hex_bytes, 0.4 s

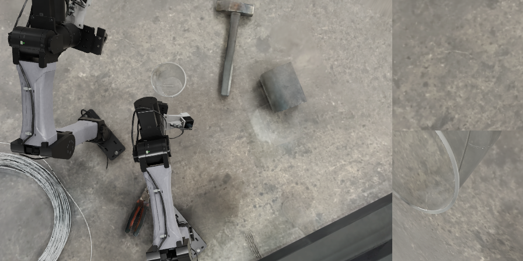R -130 917 120, -11 82 57, -23 53 -81, 12. L -299 822 314, 15 89 43, 94 0 -33, 92. Camera 1134, 0 100 5, 100 0 0

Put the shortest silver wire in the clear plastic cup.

80B82B7CF8077FB804DF9800800800800800800000
